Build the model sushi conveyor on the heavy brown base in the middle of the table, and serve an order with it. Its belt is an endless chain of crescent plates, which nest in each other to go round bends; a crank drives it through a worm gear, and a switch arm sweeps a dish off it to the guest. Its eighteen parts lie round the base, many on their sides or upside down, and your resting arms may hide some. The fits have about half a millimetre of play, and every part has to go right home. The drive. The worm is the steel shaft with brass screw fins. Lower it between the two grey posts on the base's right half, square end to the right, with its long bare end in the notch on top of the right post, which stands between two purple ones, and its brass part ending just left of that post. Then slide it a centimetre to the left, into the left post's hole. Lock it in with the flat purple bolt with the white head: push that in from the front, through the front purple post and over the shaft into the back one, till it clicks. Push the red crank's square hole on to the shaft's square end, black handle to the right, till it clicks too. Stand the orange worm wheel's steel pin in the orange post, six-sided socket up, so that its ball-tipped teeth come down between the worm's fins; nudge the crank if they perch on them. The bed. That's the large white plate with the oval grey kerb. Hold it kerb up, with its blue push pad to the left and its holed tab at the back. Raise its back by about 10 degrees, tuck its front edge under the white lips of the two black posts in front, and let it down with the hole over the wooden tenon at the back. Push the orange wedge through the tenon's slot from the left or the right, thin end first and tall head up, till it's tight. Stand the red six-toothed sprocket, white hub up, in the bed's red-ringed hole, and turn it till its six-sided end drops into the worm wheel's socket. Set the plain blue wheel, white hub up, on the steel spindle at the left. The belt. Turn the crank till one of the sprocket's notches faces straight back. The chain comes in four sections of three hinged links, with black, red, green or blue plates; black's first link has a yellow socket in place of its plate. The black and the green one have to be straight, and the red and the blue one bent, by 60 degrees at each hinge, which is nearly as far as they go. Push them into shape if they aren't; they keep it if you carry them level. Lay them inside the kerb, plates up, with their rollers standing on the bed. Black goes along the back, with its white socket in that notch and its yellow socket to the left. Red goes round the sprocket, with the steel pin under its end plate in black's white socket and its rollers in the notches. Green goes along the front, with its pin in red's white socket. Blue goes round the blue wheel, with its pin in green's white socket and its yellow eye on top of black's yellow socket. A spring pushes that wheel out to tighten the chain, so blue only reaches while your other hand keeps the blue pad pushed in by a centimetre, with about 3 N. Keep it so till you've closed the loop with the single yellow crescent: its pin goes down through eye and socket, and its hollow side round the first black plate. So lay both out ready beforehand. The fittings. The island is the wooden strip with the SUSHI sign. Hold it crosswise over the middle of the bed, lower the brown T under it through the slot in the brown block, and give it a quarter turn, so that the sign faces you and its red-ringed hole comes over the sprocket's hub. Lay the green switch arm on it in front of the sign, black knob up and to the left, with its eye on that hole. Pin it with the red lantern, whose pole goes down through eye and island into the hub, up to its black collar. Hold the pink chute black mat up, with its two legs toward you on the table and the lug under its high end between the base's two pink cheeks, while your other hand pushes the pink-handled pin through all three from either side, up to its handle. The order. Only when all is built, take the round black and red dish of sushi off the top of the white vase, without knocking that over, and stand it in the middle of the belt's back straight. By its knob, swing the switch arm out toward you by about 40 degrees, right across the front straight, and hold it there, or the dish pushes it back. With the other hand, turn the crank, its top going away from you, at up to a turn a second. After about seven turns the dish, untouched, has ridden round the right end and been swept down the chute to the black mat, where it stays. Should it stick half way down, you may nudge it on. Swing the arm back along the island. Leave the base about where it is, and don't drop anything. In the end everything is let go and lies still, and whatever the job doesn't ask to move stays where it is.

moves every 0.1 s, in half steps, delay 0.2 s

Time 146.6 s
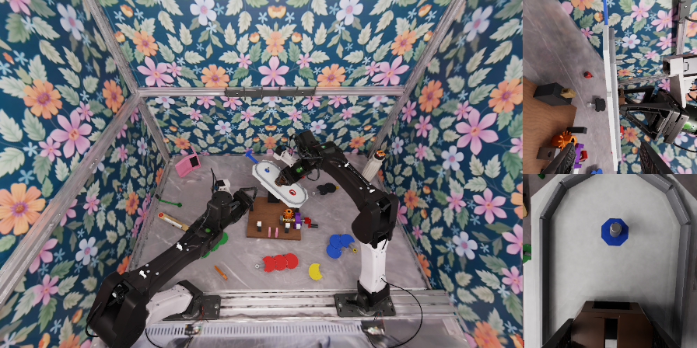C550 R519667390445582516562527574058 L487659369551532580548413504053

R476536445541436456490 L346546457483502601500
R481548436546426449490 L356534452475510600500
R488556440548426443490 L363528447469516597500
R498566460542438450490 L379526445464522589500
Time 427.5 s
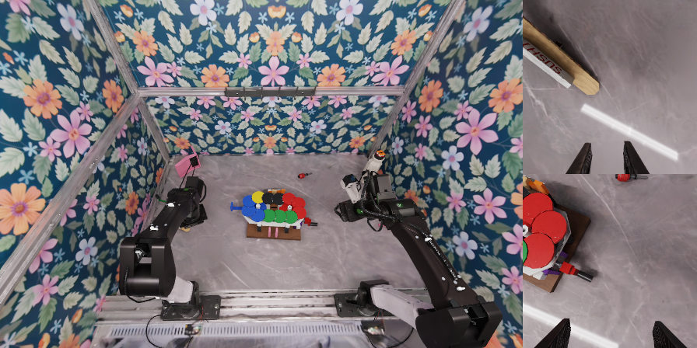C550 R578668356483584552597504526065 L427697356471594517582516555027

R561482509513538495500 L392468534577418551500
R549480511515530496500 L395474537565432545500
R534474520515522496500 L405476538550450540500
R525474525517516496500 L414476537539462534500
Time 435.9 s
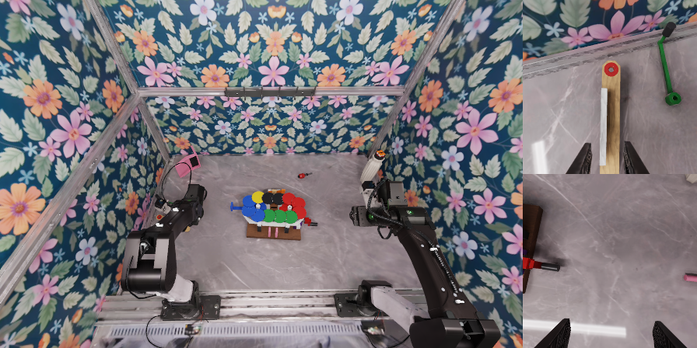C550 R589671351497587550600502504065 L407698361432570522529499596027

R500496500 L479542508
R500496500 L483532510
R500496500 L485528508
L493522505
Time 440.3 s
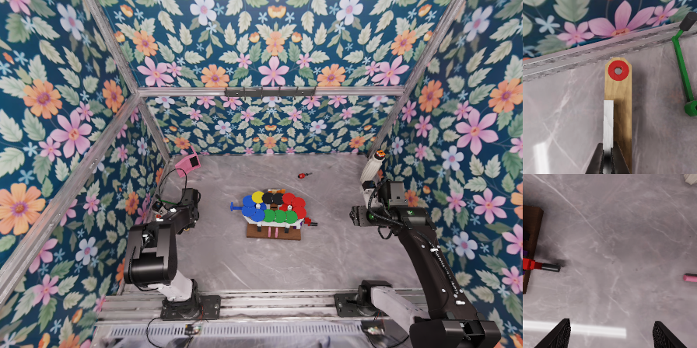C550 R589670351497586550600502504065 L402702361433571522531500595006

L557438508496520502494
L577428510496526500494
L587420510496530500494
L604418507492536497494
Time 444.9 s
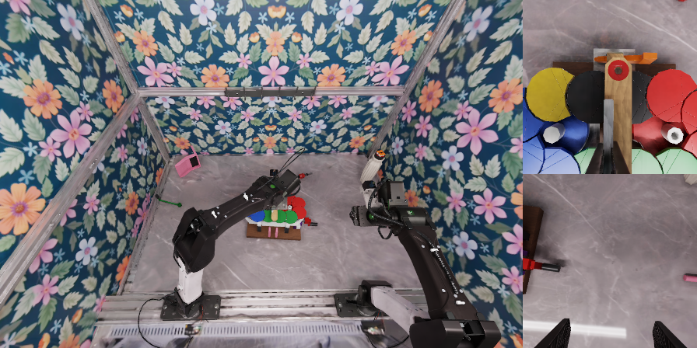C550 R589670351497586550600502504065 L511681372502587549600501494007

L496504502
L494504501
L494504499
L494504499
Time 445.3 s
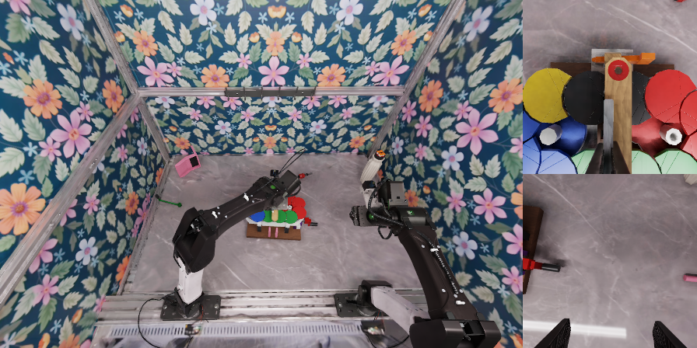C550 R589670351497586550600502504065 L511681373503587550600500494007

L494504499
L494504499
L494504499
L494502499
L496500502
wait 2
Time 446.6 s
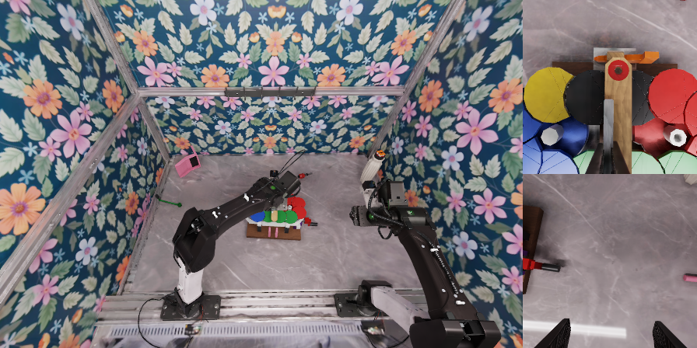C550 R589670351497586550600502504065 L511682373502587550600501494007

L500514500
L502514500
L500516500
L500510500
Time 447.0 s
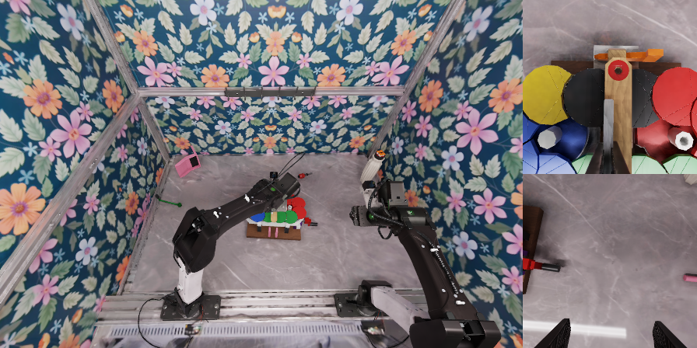C550 R589670351497586550600502504065 L511685373502587550600502494007

L500506500
hold
hold
L500504500500510500494
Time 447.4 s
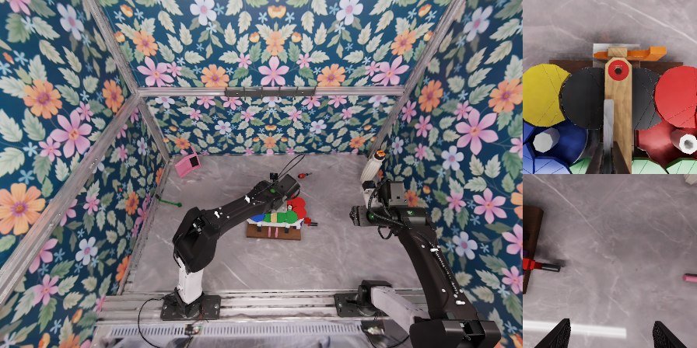C550 R589670351497586550600502504065 L511686373502586550600501494007

L500506500500520500494
L502506502500542500494
L504506502498562500494
L508506503496578500494
L508506501496588502494
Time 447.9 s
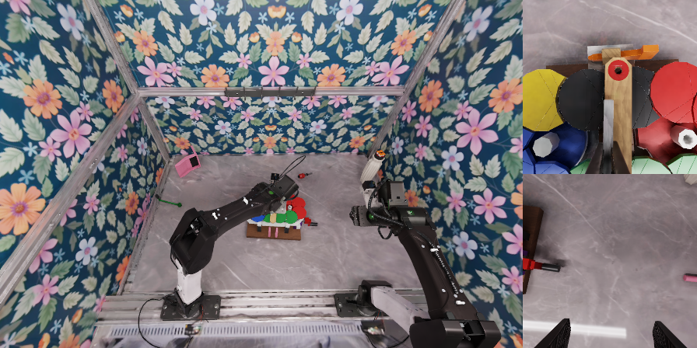C550 R589670351497586550600502504065 L511686373509585552598502480007

L510506501496594504494
L508506499498598504494
L508506497500600502494
L508504497500600502494
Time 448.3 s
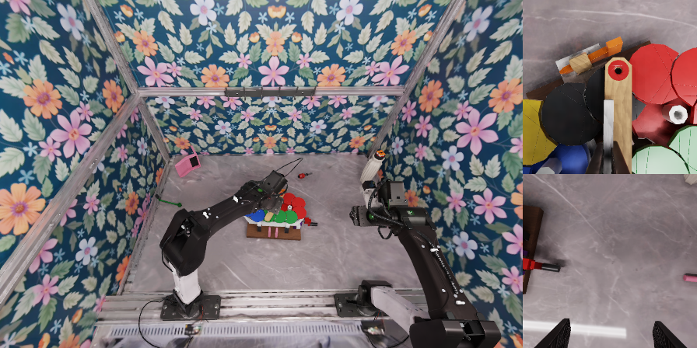C550 R589670351497586550600502504065 L512686373528586542582501443007

L509504495500600502494
L511504495500600502494
L509504493500594502494
L507504491500588500494
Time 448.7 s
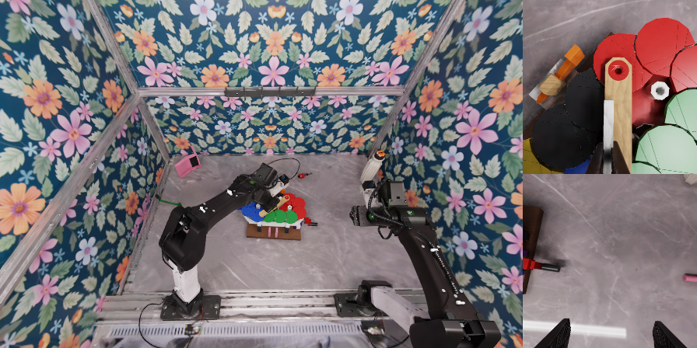C550 R589670351497586550600502504065 L513686374543587525549501413007

L507504491500578500494
L505504492498570498494
L503504490500560498494
L501504492500548498494
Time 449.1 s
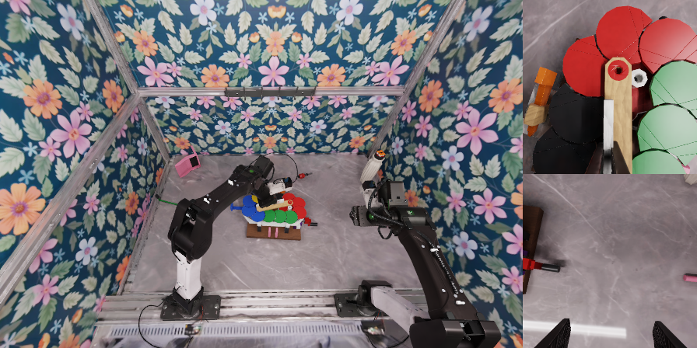C550 R589670351497586550600502504065 L514686374548587508515501401007

L497504492498532498494
L497504494496520500494
L495504493496512500494
L495504493494508499494
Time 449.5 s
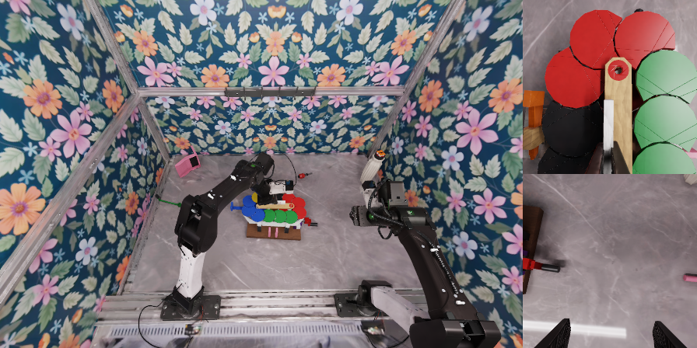C550 R589670351497586550600502504065 L515686374549587502497504400007

L494504495494506499494
L495504493494506499494
L494504495494506499494
L494504495494504499494
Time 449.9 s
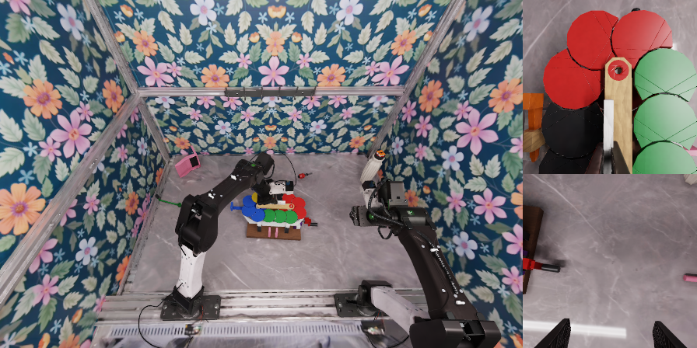C550 R589670351497586550600502504065 L515686374549587501496504400007

L494504495494504499494
L494504495494504499494
L494504495494504499494
L494504495494504499494
L494504495494504499494
L492504497492504497494
L488502499494502497494
L486502500494500499494
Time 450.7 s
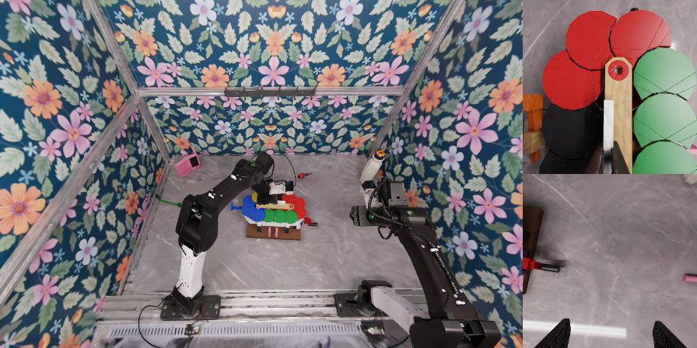C550 R589670351497586550600502504065 L515686374549587500493504400007

L484502502
L488502501
L492502501
L496502500
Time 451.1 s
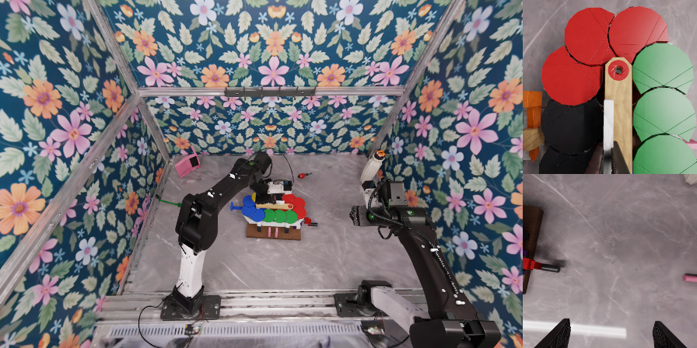C550 R589670351497586550600502504065 L513686374550587498493502400007

L500502500
hold
hold
hold
hold
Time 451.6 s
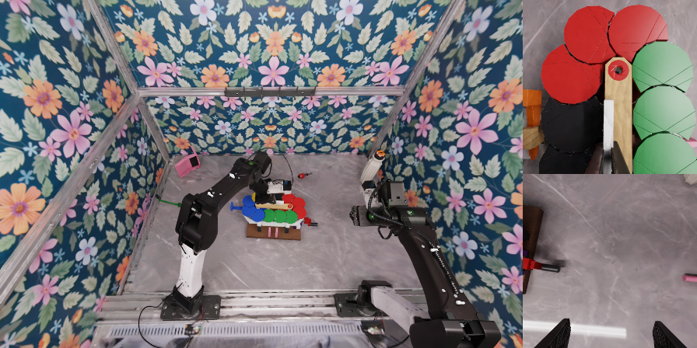C550 R589670351497586550600502504065 L513686374550587498492502400007

hold
L500502500500500500494
L500500500500500500525
L500500500500500500525
L500500500500500500518
L502494500
L502494500
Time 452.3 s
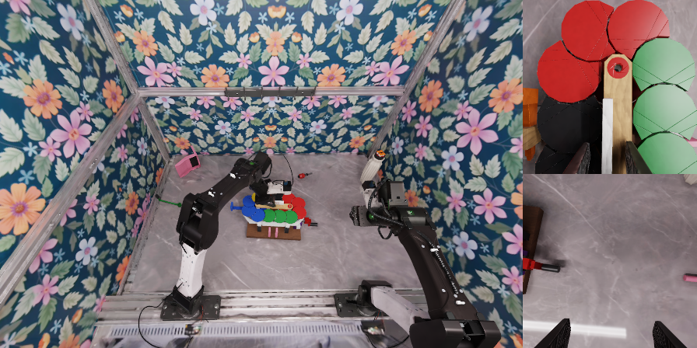C550 R589670351497586550600502504065 L513687374549587497493501400030

L502492500
L502492500
L502494500
L502492500
L502492500
L502492500
L502492500
L502492500
L502494500
L502494500
L502494500
L502494500
L502494498
L502494498
L498482500
L492472499
L488460501
L486452500
L484442498
L482434496
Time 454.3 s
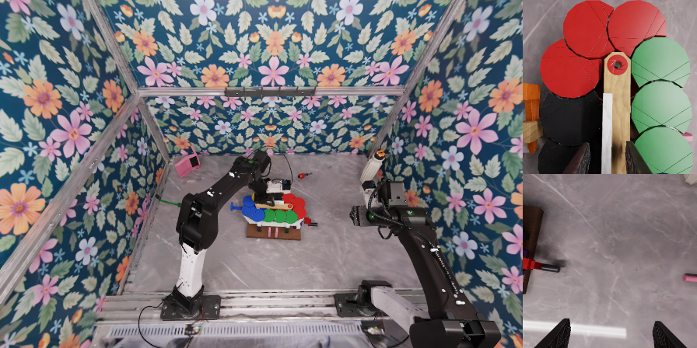C550 R589670351497586550600502504065 L511684374548588497493500400030

L483436494
L483442492
L471466491500500498500
L462482494500498500500
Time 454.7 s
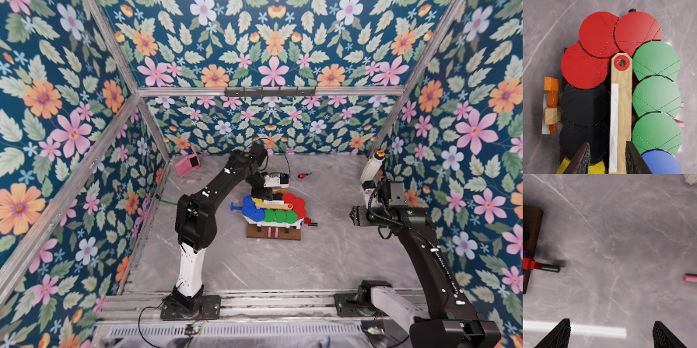C550 R589670351497586550600502504065 L509676375548588498494502400030

L440496497500494500500
L424498500502492502500
L401496503504488502500
L388492510510486503500
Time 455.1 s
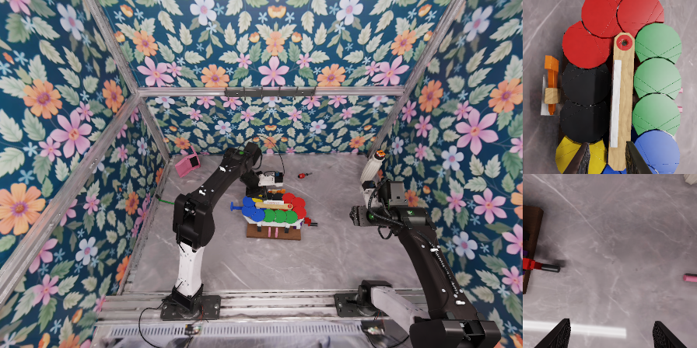C550 R589670351497586550600502504065 L500680376545589496498496400030

L374496514510484505506
L365500518511484505506
L361506521511484507500
L359510519511484509500
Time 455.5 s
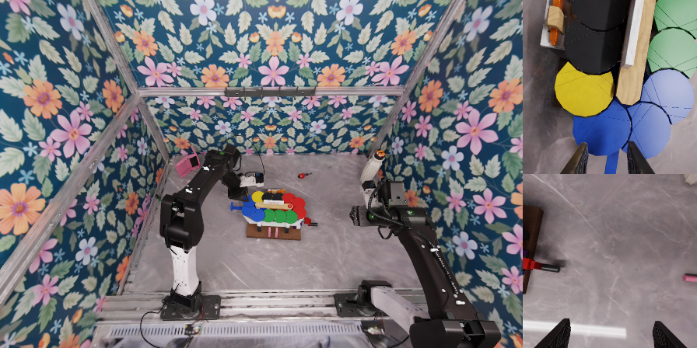C550 R589670351497586550600502504065 L479684379542591499511494401036

L361508519511484509500
L363508517511484511500
L361512519511486511500
L361518519509486513500
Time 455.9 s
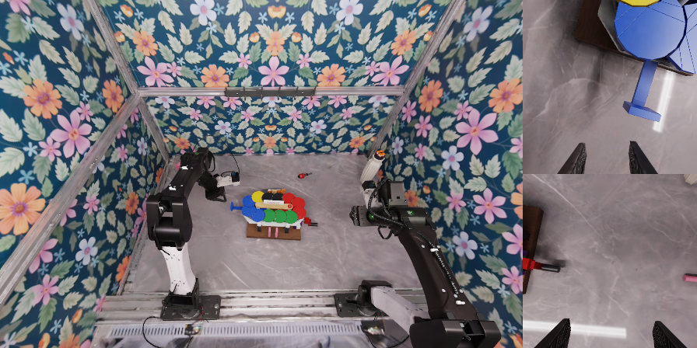C550 R589670351497586550600502504065 L454689382536593504525495403036

L361528519505486513500
L361536521501484512500
L366532526503486512500
L370524526505486513500
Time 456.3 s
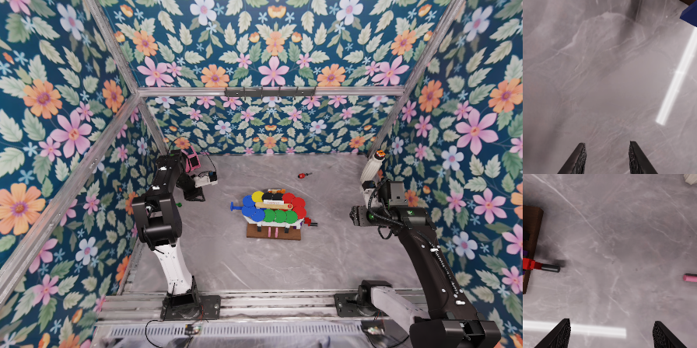C550 R589670351497586550600502504065 L430694385530595509537497407036

L387516524505488513500
L399512523505490511500
L428518516503494508500
L449526510501496506500
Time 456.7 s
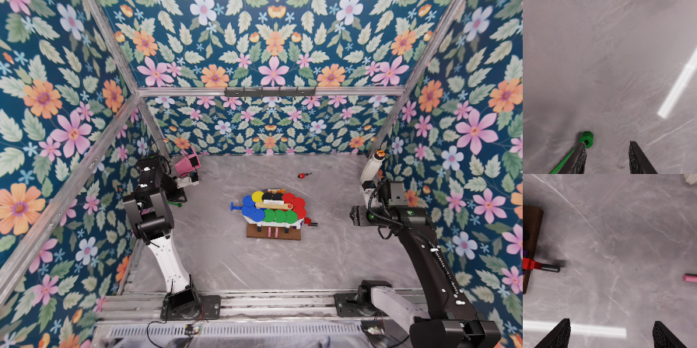C550 R589670351497586550600502504065 L409699388523597512547499412036

L475528505
L489526509
L497514510506502503500
L500508504
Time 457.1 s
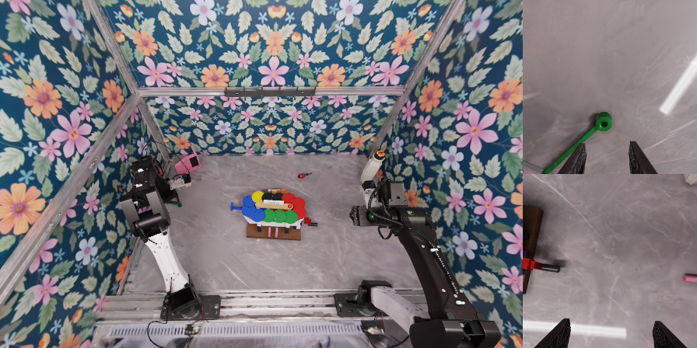C550 R589670351497586550600502504065 L402704389520597511549500413036

L502504500
hold
hold
L504500498
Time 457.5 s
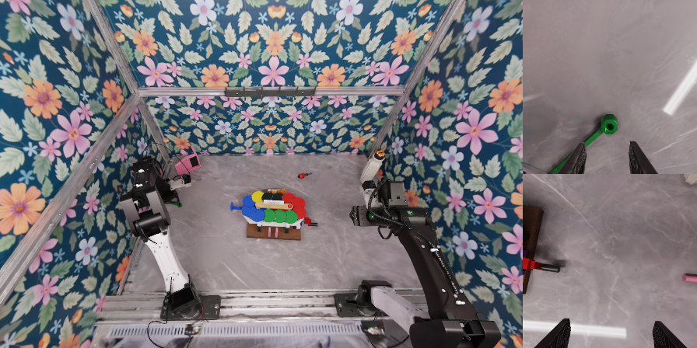C550 R589670351497586550600502504065 L402705390520597512549501413036

L504500498
L504498498
L504496500
L504496500
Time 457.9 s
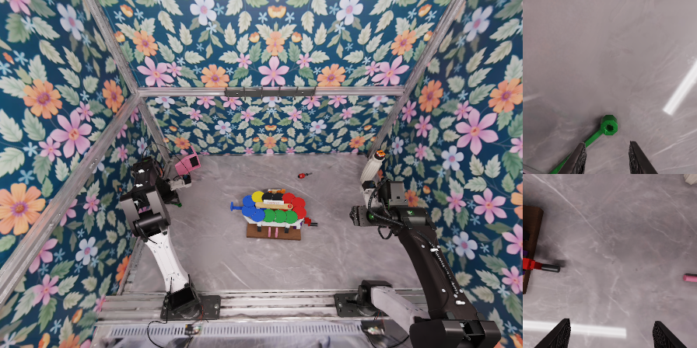C550 R589670351497586550600502504065 L402705390520597512549501413036

L504494500
L504494500
L504494500
L502514498
L500532498500502498500
L500544498
L498546502
L496546504
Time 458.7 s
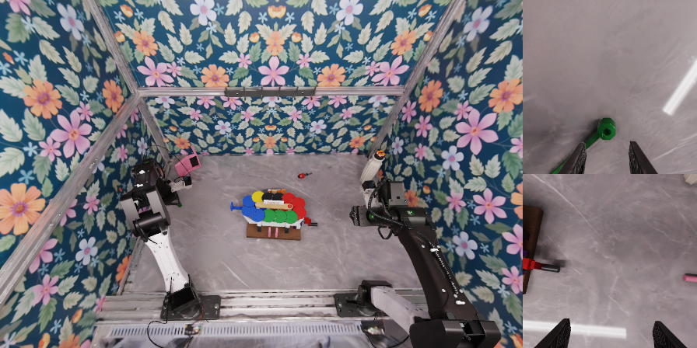C550 R589670351497586550600502504065 L402708389520597511549500413036

L496540504
L497526506
L498514504
L500506504
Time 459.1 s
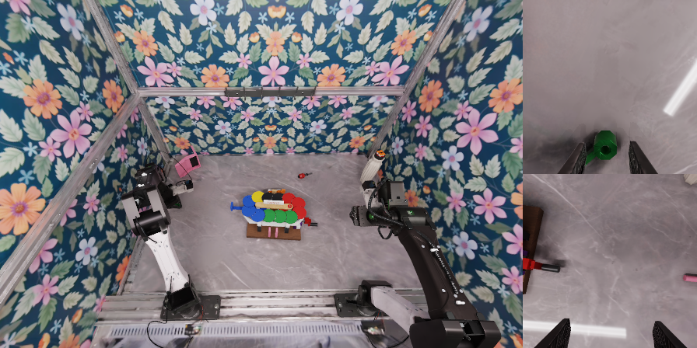C550 R589670351497586550600502504065 L402714389520597511548500413036

L500506500
L500506498
L502506498
L502506498
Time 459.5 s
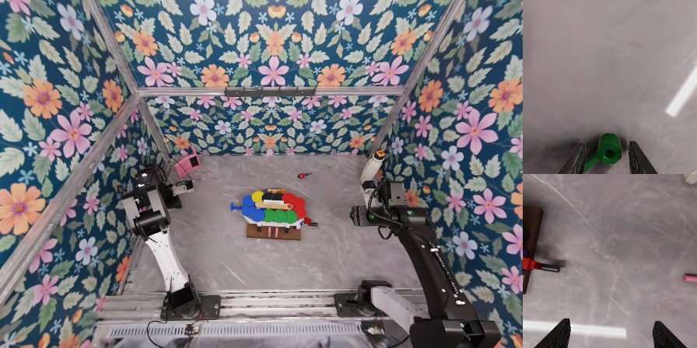C550 R589670351497586550600502504065 L402715389520597512548501413036

L502504498
L502504498
L502504498
L502504498
L502506498
L502504498
L502504498500500498471
L502504498500500498471
L502504498500500498486
L500504496498498498490
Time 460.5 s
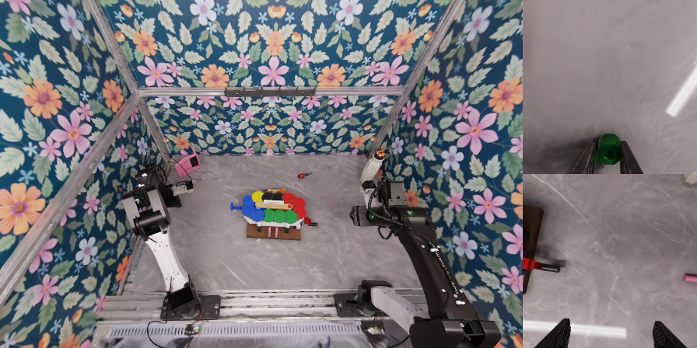C550 R589670351497586550600502504065 L402715390520597513548502412018

L500506496498498498490
L500504496498498498490
L502504496
L500506496
L500506496
L502504496
L502504496
L500504496
L500504496
L500506496
L502506496
L502504496
L500506496
L500504496
L502504496
L500486496
L502468496
L502456496
L500444498
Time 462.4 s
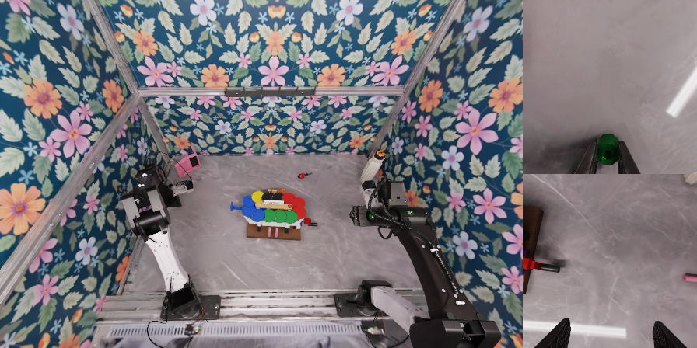C550 R589670351497586550600502504065 L402714389520597512548501412018

L513444493
L526446485
L545440475
L564426469504496500490
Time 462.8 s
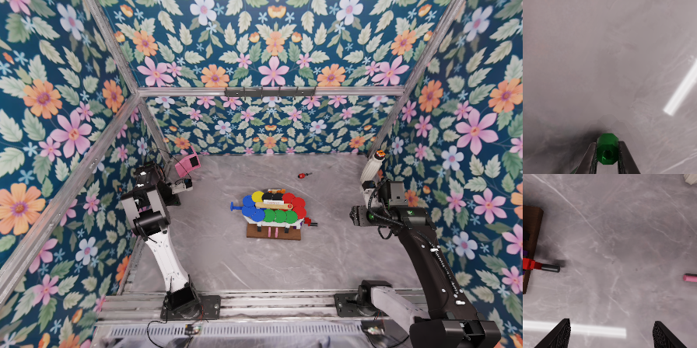C550 R589670351497586550600502504065 L402712388521597510548499412017

L584414465506496501490
L601408463506494501490
L615408456506492501490
L622408451504490500490
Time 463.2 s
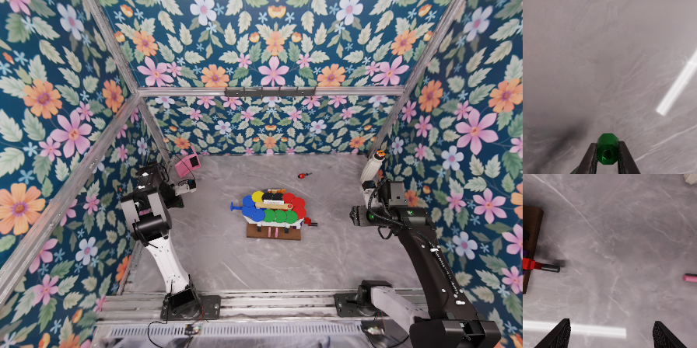C550 R589670351497586550600502504065 L413704382521597510548498413017

L624410447504488500490
L624412447504486500490
L625418445502484500490
L627424445500482500490
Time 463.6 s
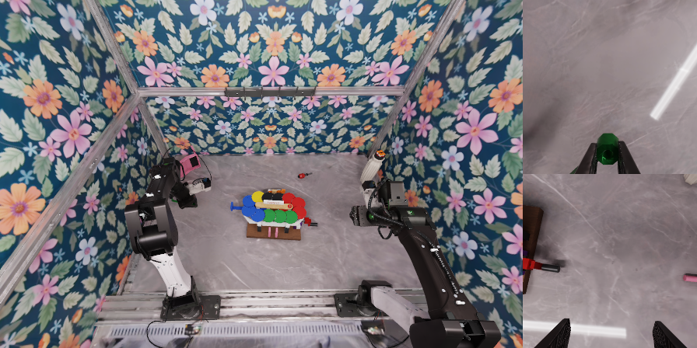C550 R589670351497586550600502504065 L433692375521597512549500413017

L628430452500480500490
L630434454498478500490
L629440462500478500490
L630438472502476500490
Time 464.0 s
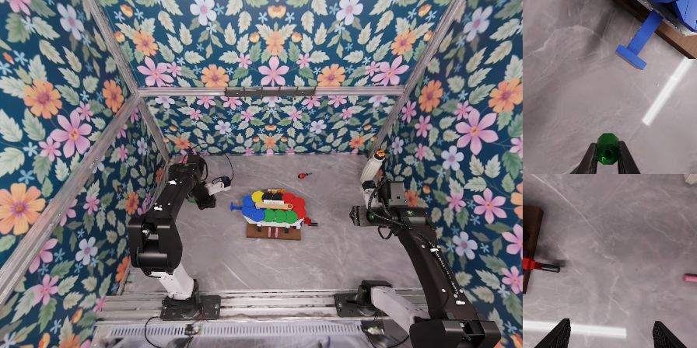C550 R589670351497586550600502504065 L456683368521597512550500413017

L632438486506476501490
L635442495506474501490
L637460501504474500490
L636478505500474502490
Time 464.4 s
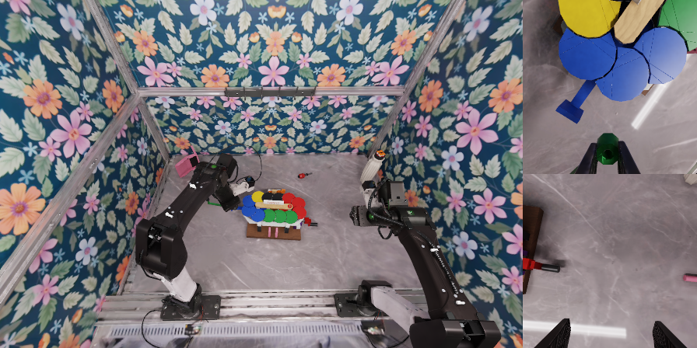C550 R589670351497586550600502504065 L479675364521597513553500415017

L634484507500476502490
L636482511504476500490
L628484510504478498490
L622486507504480498490
